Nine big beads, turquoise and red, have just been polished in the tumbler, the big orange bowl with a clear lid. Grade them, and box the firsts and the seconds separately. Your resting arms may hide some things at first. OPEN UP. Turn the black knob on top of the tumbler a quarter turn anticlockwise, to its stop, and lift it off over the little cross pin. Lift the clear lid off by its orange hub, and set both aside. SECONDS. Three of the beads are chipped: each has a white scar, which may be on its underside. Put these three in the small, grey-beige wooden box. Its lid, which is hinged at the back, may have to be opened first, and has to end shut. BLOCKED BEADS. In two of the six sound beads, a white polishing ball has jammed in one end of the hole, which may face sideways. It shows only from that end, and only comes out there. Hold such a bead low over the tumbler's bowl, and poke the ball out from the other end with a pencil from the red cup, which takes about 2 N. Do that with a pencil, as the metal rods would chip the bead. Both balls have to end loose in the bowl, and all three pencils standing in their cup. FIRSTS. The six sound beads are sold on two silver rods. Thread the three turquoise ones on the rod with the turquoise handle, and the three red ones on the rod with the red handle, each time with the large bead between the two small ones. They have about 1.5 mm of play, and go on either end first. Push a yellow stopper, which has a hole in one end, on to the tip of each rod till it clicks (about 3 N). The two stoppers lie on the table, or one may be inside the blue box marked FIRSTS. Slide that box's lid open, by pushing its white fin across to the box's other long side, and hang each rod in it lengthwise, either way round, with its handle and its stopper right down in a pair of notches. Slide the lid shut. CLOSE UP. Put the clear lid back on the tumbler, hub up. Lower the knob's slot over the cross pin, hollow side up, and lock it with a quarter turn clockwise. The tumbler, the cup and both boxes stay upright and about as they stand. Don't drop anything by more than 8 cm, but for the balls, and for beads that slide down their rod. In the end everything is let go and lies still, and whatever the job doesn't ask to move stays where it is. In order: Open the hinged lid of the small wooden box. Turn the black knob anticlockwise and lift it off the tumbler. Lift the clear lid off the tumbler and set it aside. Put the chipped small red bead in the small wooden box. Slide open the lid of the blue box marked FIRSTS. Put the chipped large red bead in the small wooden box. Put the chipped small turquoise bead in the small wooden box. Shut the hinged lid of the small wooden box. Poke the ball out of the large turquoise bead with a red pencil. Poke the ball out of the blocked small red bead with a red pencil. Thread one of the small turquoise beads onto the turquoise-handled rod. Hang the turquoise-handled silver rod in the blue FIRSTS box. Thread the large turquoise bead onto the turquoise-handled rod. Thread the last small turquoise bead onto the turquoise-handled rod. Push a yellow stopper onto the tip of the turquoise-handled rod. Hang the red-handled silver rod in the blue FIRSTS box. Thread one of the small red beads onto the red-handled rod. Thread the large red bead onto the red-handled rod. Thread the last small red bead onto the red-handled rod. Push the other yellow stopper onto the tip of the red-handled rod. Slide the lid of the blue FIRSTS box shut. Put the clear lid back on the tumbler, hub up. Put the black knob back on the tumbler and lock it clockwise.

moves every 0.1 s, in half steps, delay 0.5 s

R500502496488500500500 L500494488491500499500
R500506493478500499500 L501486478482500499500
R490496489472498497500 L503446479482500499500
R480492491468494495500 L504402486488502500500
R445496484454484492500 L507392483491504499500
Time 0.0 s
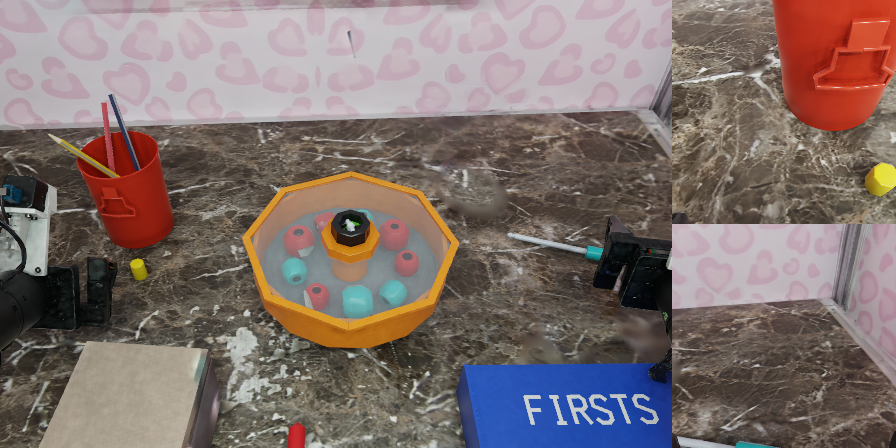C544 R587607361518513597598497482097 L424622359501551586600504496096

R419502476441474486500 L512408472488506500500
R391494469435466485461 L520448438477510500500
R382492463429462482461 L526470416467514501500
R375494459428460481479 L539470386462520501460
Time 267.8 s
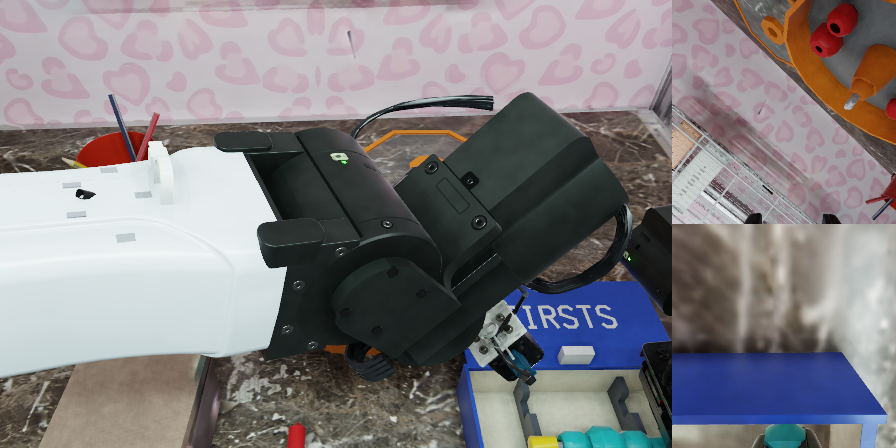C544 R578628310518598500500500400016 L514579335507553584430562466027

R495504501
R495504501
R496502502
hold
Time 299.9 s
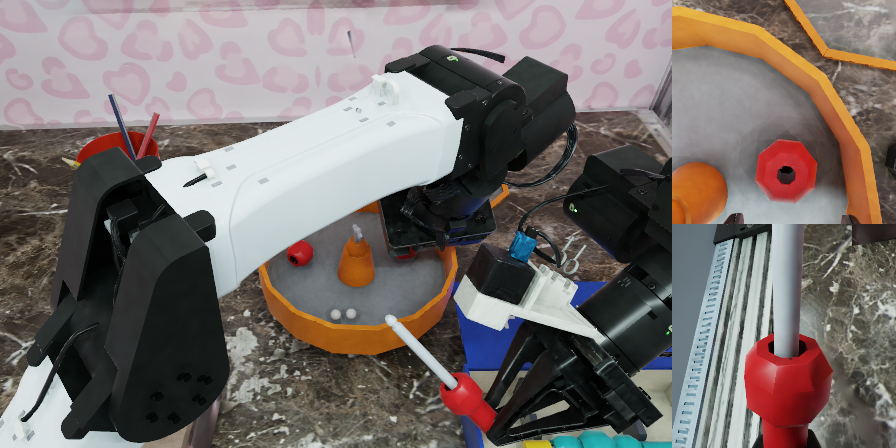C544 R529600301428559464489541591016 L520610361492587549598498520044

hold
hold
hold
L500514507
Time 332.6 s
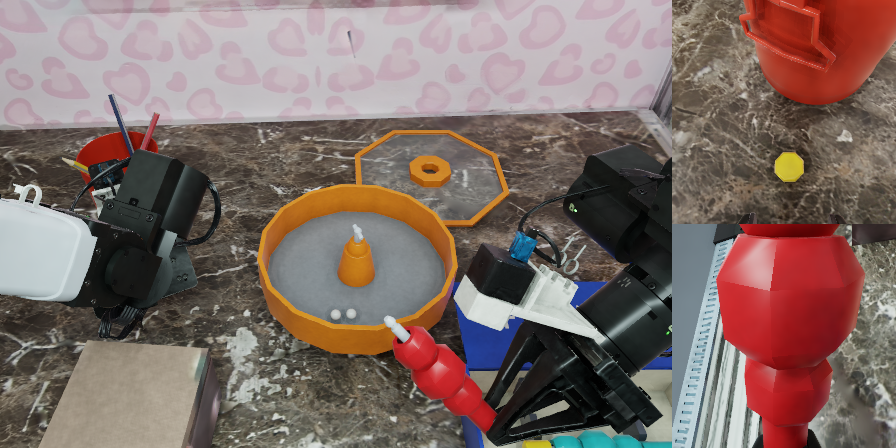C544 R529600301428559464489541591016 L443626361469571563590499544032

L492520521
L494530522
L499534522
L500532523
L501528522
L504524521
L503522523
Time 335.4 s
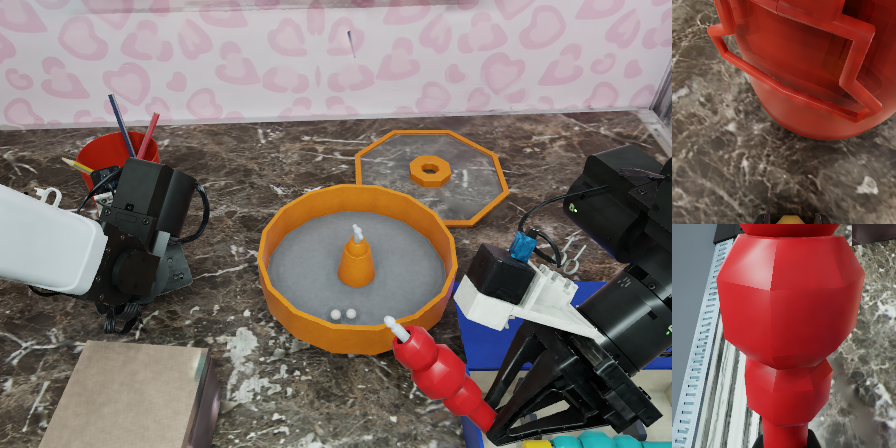C544 R529600301428559464489541591016 L439634368469571563590499544018

L539438402486496485490
L547442396482496480490
L560438394481500473490
L570426400483500469490
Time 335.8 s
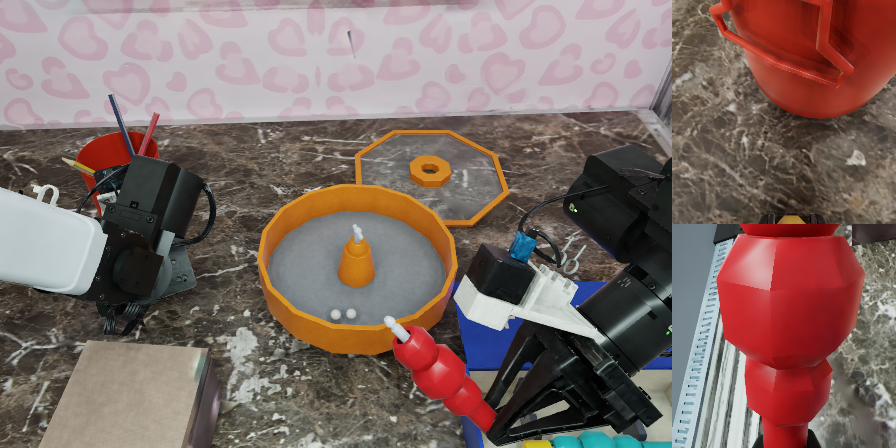C544 R529600301428559464489541591016 L442630364470572562590500543016

L574418402485500466490
L571418403484500465490
L569422402484502465490
L568424401483502467490
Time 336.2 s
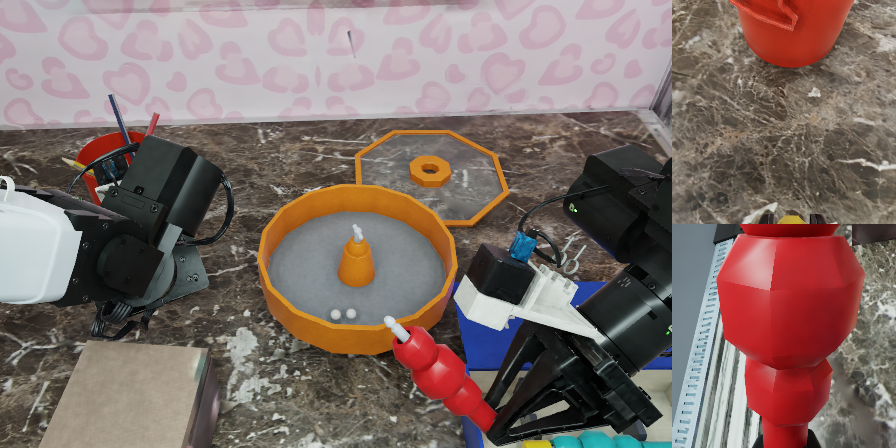C544 R529600301428559464489541591016 L451618352478576561591494541016

L568422401483502467490
L568422403484500468490
L566420404484500468490
L565420406485500466490
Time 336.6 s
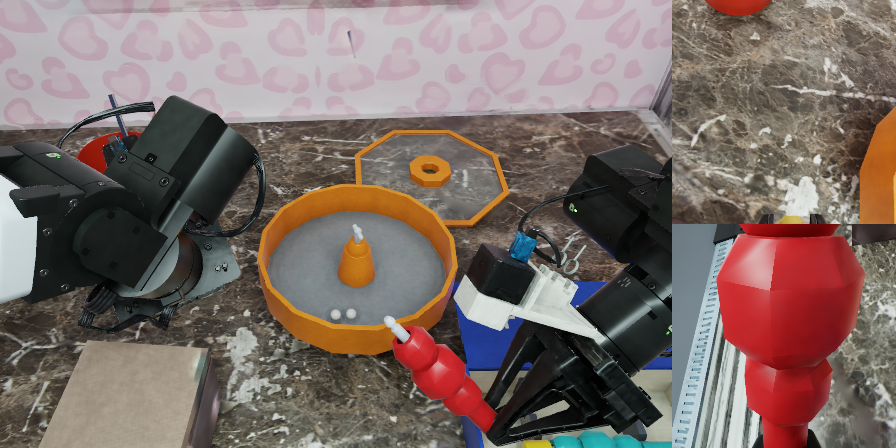C544 R529600301428559464489541591016 L466604341495580559590478538016

L564420407485500466490
L563416412487504467490
L565414417490508469490
L552430431492506474490
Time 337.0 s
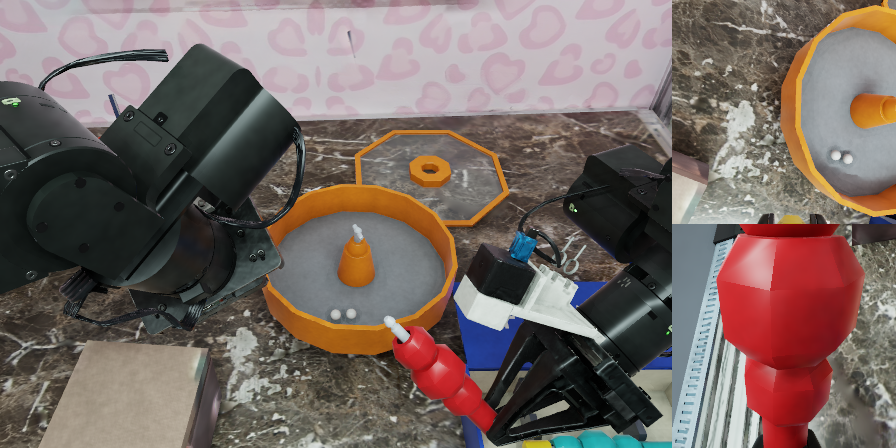C544 R529600301428559464489541591016 L483589327515582555586462534016

L539448442491504481490
L515480462491498492490
L501500478491496499490
L491508488492496502490
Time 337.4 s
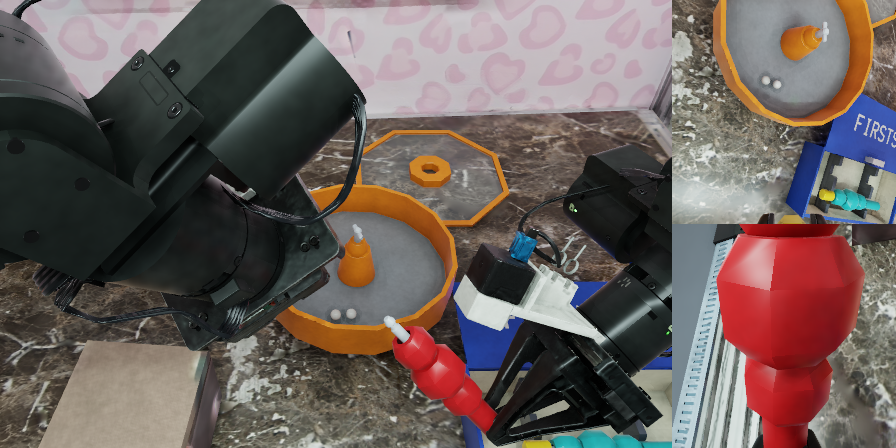C544 R529600301428559464489541591016 L495576317531580551580449531016

L490506489495498501490
L492504490
L491502492
L491502492
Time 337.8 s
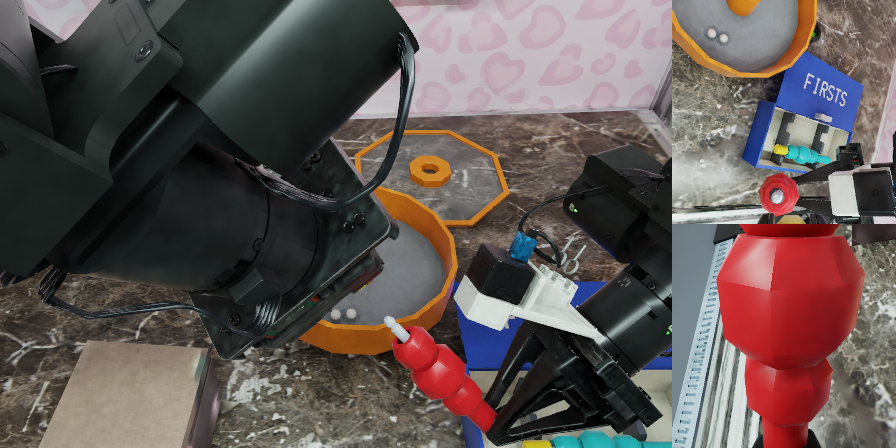C544 R529600301428559464489541591016 L503567309542576549575440529016

L492500493
L494500494
L496498495
L497498498
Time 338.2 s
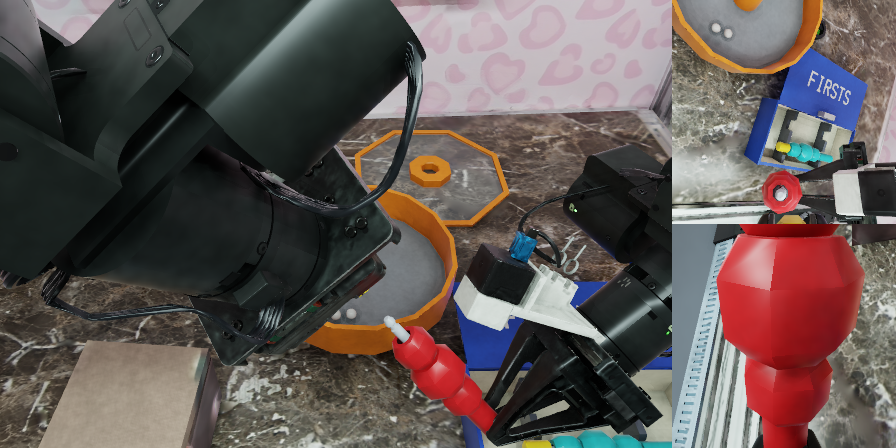C544 R529600301428559464489541591016 L503568309541577548575441531016

hold
hold
L500506500
L500504500
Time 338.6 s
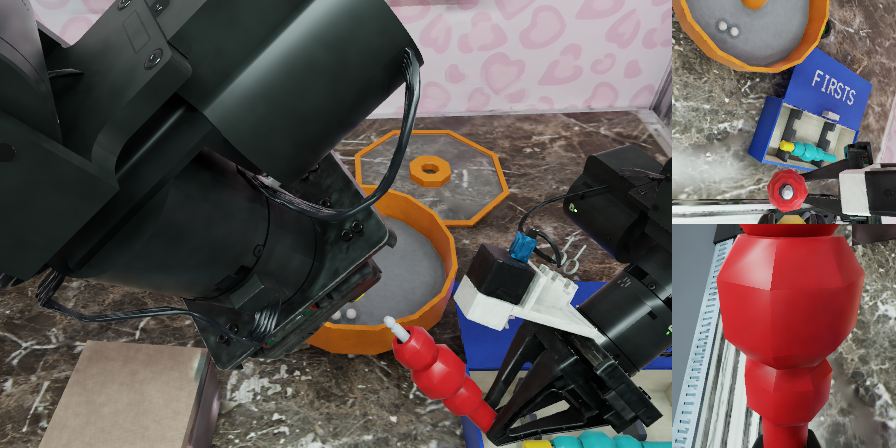C544 R529600301428559464489541591016 L502568308541578547575442532016

hold
hold
hold
L499506518
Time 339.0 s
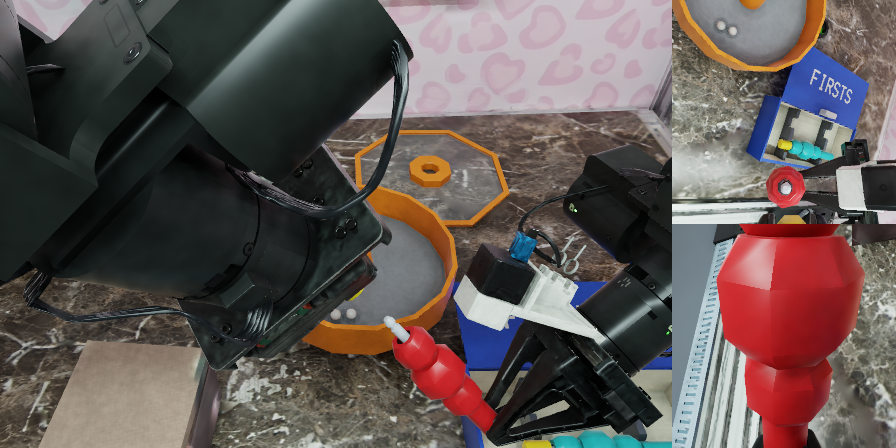C544 R529600301428559464489541591016 L502567308541578547575441531016

L496510535501500498490
L499516537
L504516533504498498490
L517512515
L523510504
L525510501
L526512499
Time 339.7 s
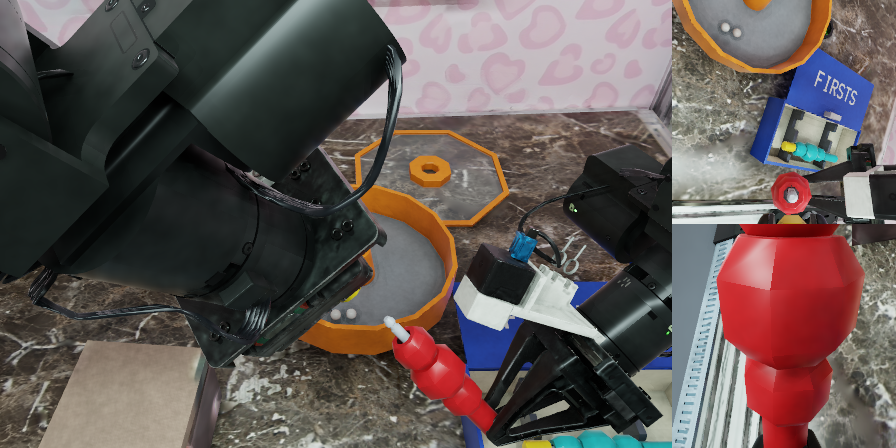C544 R529600301428559464489541591016 L501569310540579547575442532016

L519510504
L517510507
L516512509
L517514507
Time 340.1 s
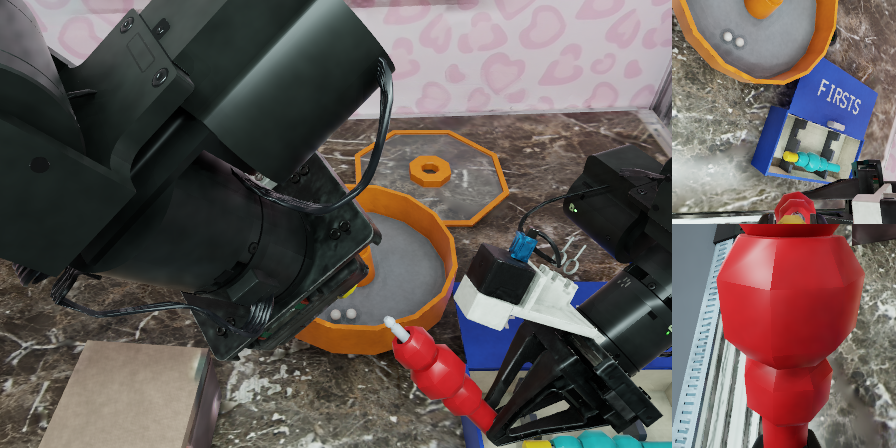C544 R529600301428559464489541591016 L501572312540578547575442532016

L517514507
L518516508
L517514507
L513510510
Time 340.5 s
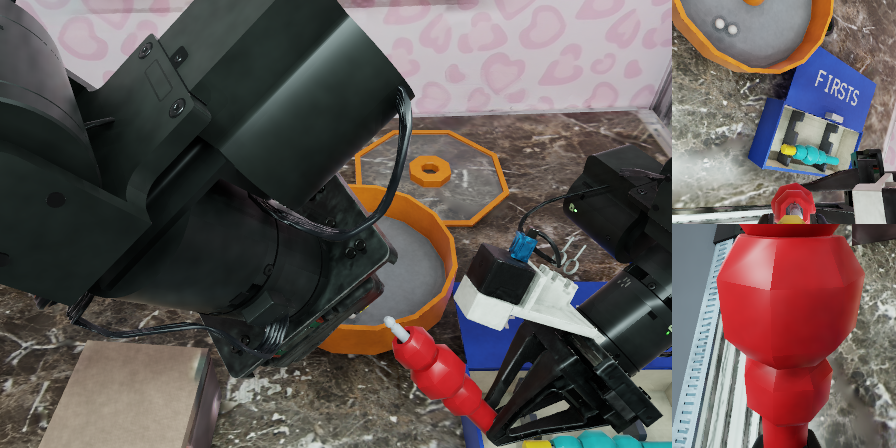C544 R529600301428559464489541591016 L503573310542578546575441531016

L509506512
L506504513
L506504513
L506504513
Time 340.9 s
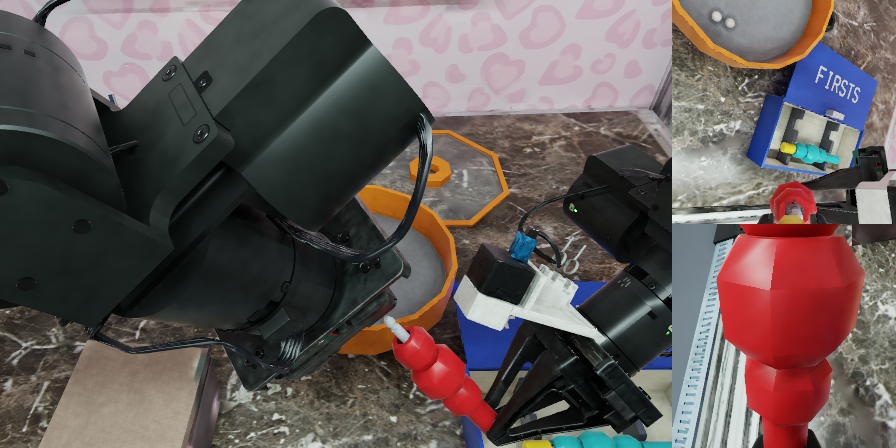C544 R529600301428559464489541591016 L505575309542578546575441531016

L506504510
L503502506
L501498503
hold
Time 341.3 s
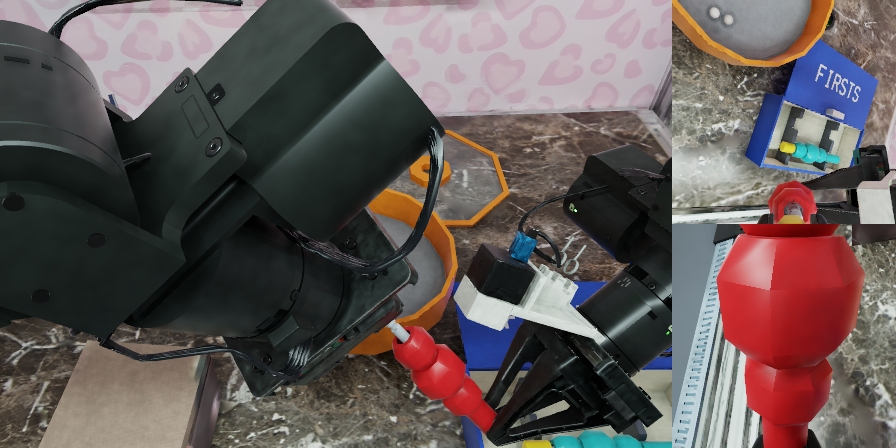C544 R529600301428559464489541591016 L506575309542578547574441531016

hold
hold
hold
L501500498
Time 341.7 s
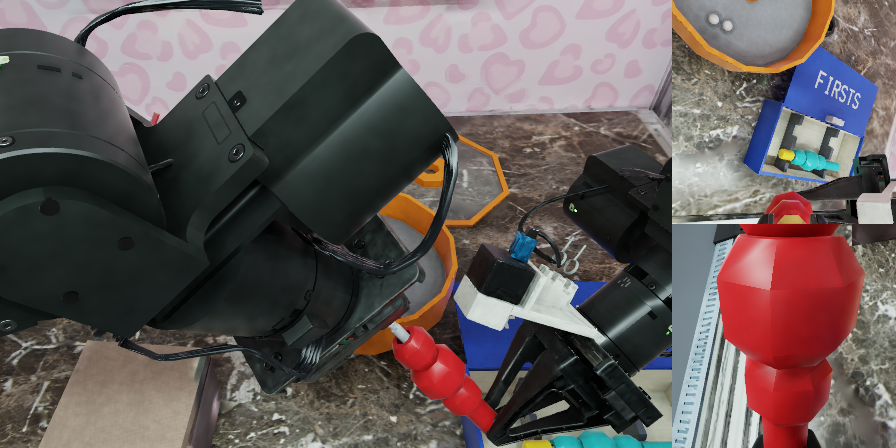C544 R529600301428559464489541591016 L507576310541578548574441532016

L502502497
L504504498
L505506496
L505506499
L505508499
L507510500
L505512499
L505510499
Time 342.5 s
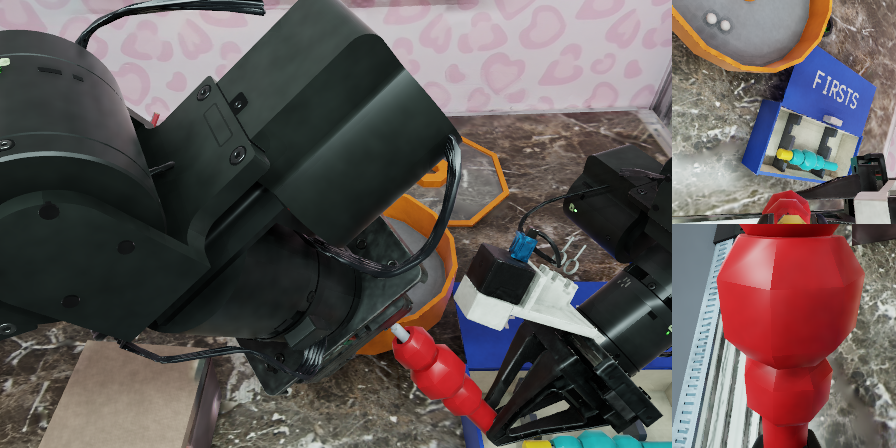C544 R529600301428559464489541591016 L507576310541577549574441532016

L503508499
L504504500
L502504501
L502504501
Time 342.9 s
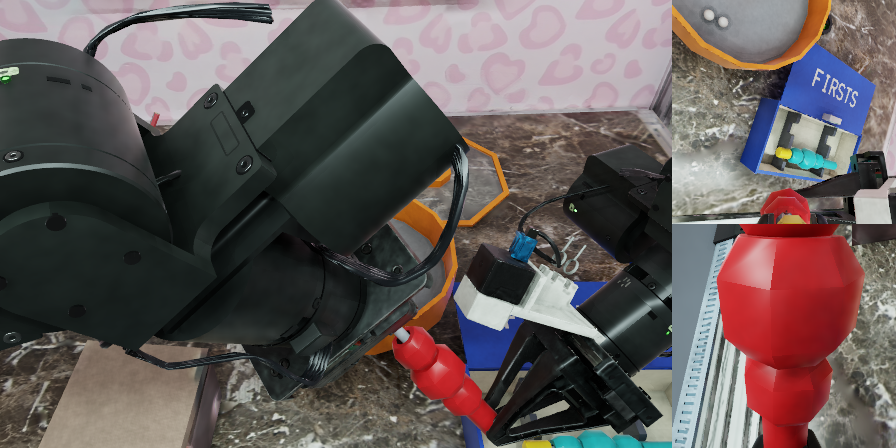C544 R529600301428559464489541591016 L508577310541577549574440532016

L502504501
hold
hold
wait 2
L504502500
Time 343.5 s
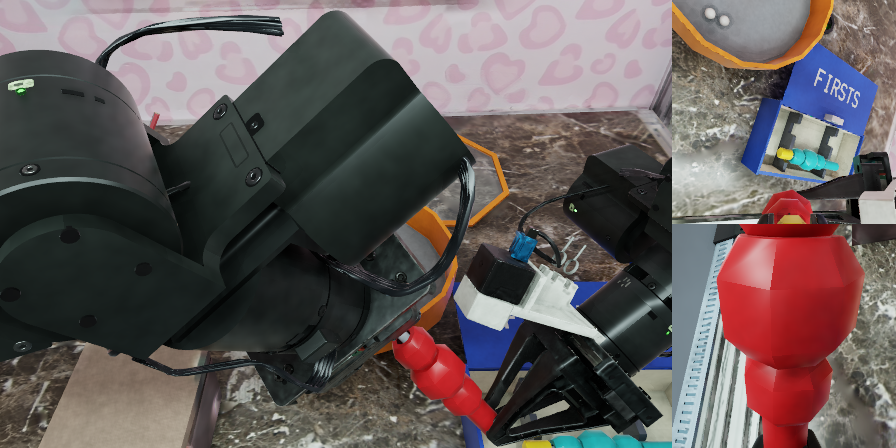C544 R529600301428559464489541591016 L508577309541577549574441532016

L507504500
L513508498
L514510496499500497490
L515510497
L517512494
L519512495
L520512493
R498496499 L523516493
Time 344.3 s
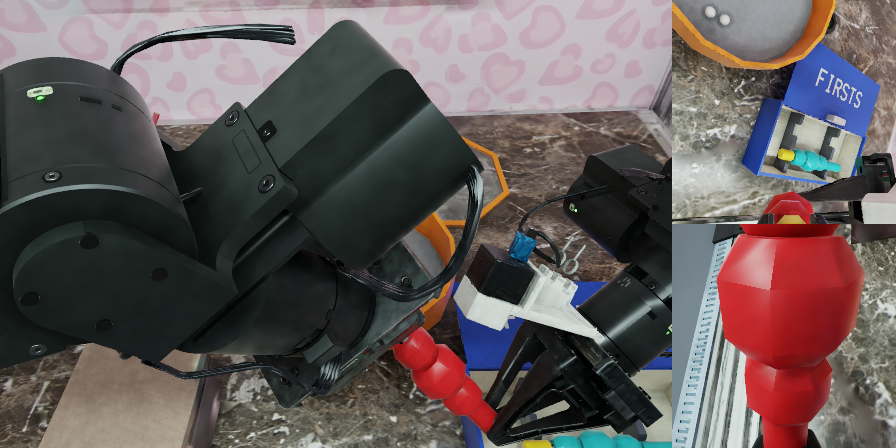C544 R529601301428560465489541591016 L509578310540577549574441532016

R497496498 L527518490
R497494498 L529518489498504496490
R494494499 L530522488495506497490
R494492499 L531524486495506497490
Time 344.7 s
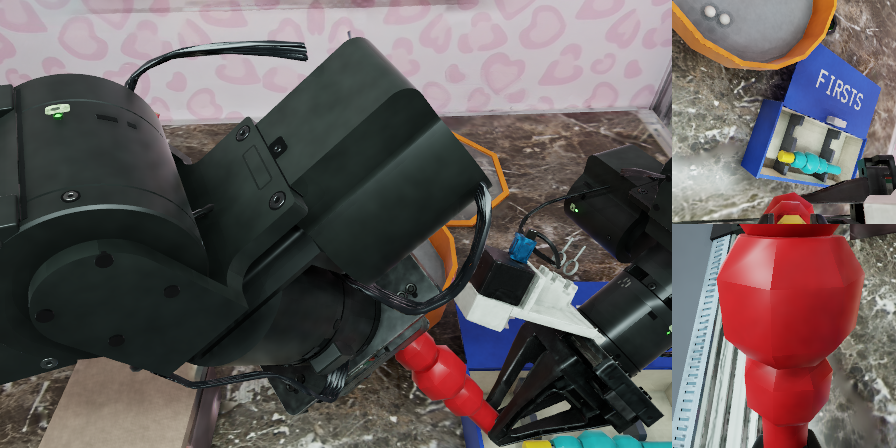C544 R529601301429561465490541591016 L509579310540577550574441532016

R493492500501498505490 L532526484493506496490
R493490500500498507490 L531524486493508496490
R493490500501498505490 L529520487493508496490
R490488501502498508490 L528516488493508496490
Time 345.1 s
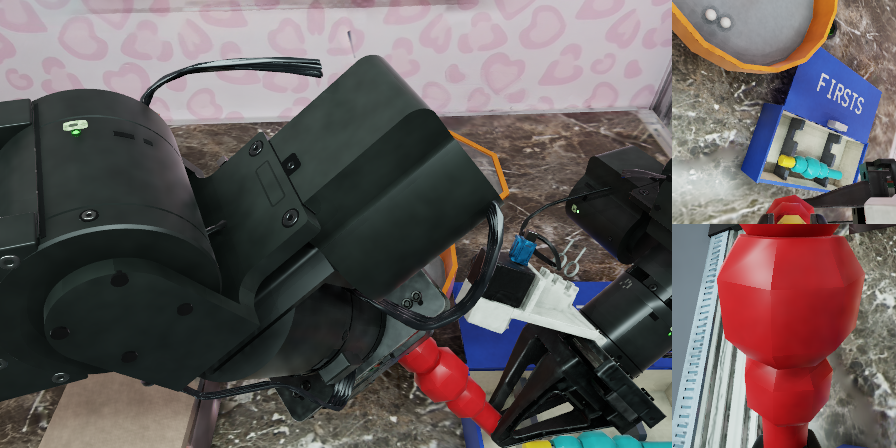C544 R530602301429562465491541591016 L509580310538577552574441532016

R490488501502500508490 L528516488493508496490
R490488501502500508490 L528516488493508496490
R490488501500500507490 L528516488493508496490
R490488501502500508490 L528516488493508496490
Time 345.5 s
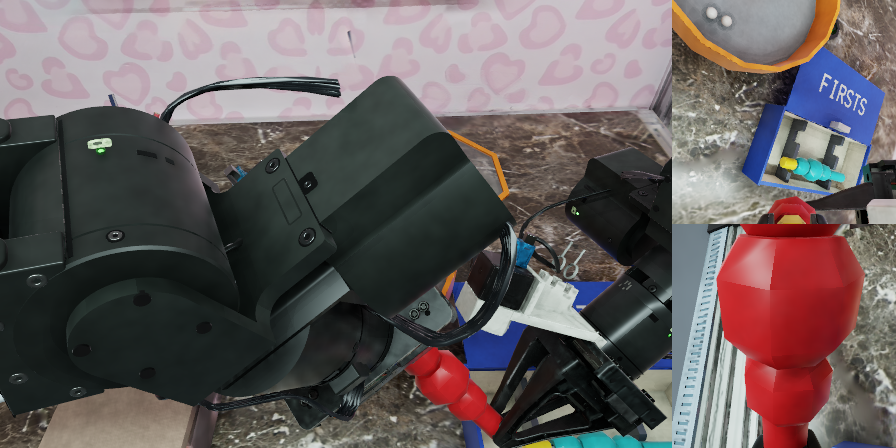C544 R530602301430562464491542590016 L510582309537577552574442532016

R490488501502500508490 L528516488493508496490
R490488501502500508490 L518510490492508498490
R490488501502498508490 L507504492492508498490
R490488501502498508490 L500494496492508498490
R491488499500500507490 L495486497492508498490
R491488499500500507490 L499486495493508496490
R494488499500498507490 L501486494493508496490
R499494497501498503490 L500492493494506499514
R505500496504496498490 L495498493495506501513
R531512502510494483490 L486484480494504503510
R565534515519494460490 L473468470495504504500
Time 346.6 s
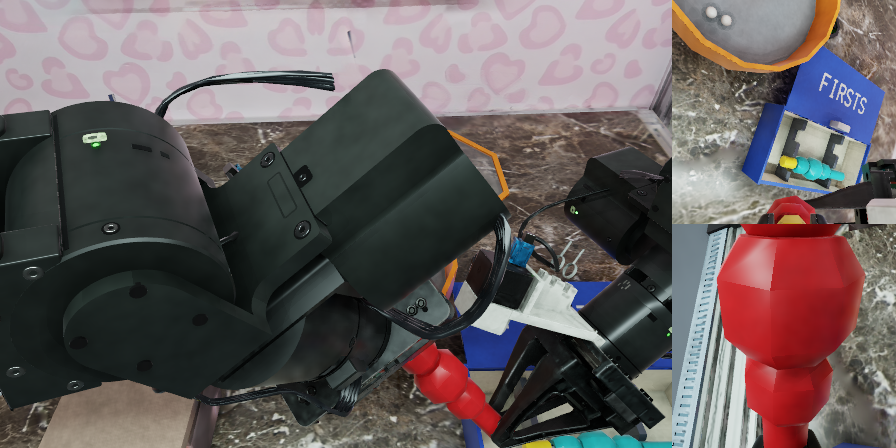C544 R530602301430562465491541591016 L510581310538577551574441532016

R600548531525496441490 L464456470
R625558541532496426490 L457446470497500501500
R640562545532498417490 L443452487497492501500
R646562544533498415490 L431462503497484501500
